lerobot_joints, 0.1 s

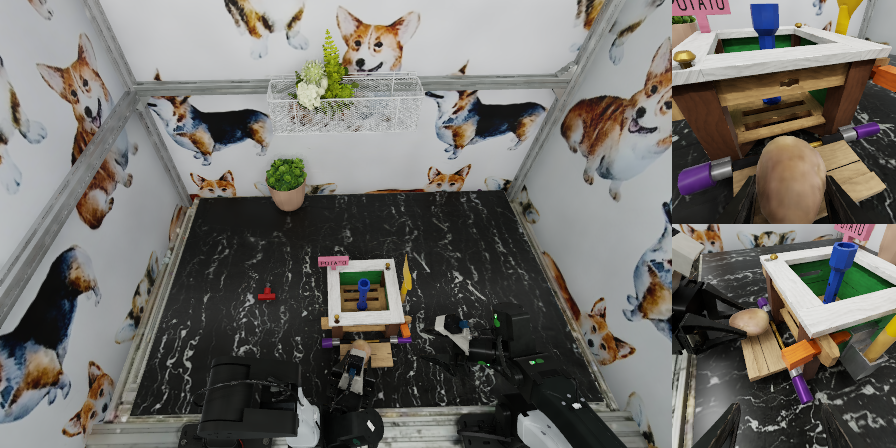R joints 7 37 12 -18 -54 -37, 163 -147 111, 31 86 -41, 94 -35 -1, 61. L joints -90 106 24 45 -70 -36, 151 11 62, 93 -30 -22, -31 -95 0, 48. Camera -130 61 891, 64 -1 -76, -3 -100 -1
{"right_j1.pos": 6.8, "right_j2.pos": 37.1, "right_j3.pos": 11.7, "right_j4.pos": -18.1, "right_j5.pos": -54.4, "right_j6.pos": -37.3, "right_grip.pos": 65, "left_j1.pos": -90.4, "left_j2.pos": 106.2, "left_j3.pos": 23.9, "left_j4.pos": 45.1, "left_j5.pos": -69.6, "left_j6.pos": -35.7, "left_grip.pos": 51}

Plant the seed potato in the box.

{"right_j1.pos": 6.8, "right_j2.pos": 37.1, "right_j3.pos": 11.7, "right_j4.pos": -18.1, "right_j5.pos": -54.4, "right_j6.pos": -37.3, "right_grip.pos": 65, "left_j1.pos": -89.6, "left_j2.pos": 106.6, "left_j3.pos": 24.0, "left_j4.pos": 47.1, "left_j5.pos": -68.9, "left_j6.pos": -34.4, "left_grip.pos": 4}
